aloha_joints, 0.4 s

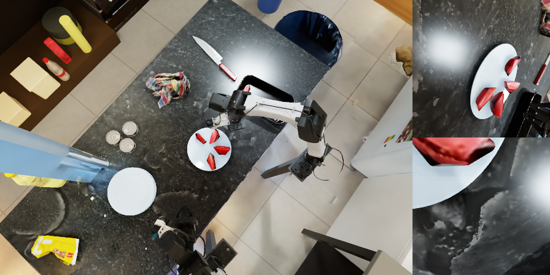R joints 23 117 94 -70 1 -35, 348 -164 84, -4 -3 -100, 85 -53 -2, 43. L joints -1 45 33 -36 29 -63, 233 225 163, 58 -50 -65, 51 -40 76, 19. Camera 213 137 1143, 16 -16 -97, -71 -71 0
[-0.013, 0.780, 0.580, -0.632, 0.513, -1.103, 0.20, 0.402, 2.034, 1.638, -1.219, 0.009, -0.611, 0.45]

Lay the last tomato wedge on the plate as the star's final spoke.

[-0.013, 0.780, 0.580, -0.632, 0.513, -1.103, 0.21, 0.222, 2.012, 1.654, -1.227, 0.011, -1.052, 0.45]
